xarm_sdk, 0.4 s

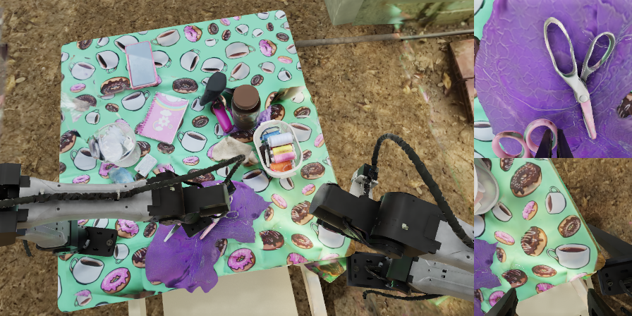R 100 -228 139, 23 3 -97, -28 -95 -10, 67. L 88 90 39, 6 -10 -99, -79 -62 1, 7. Camera -17 -24 810, 33 4 -94, 10 -99 -1
right.set_servo_cartesian([100.3, -227.7, 139.3, -174.4, -11.9, -17.7])
right.set_gripper_position(610)
left.set_servo_cartesian([88.1, 89.7, 39.5, 179.2, -6.6, -51.9])
left.set_gripper_position(68)

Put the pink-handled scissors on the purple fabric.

right.set_servo_cartesian([100.0, -227.6, 139.2, -174.4, -11.8, -17.6])
right.set_gripper_position(613)
left.set_servo_cartesian([91.9, 87.8, 27.4, 180.2, -8.7, -50.4])
left.set_gripper_position(8)
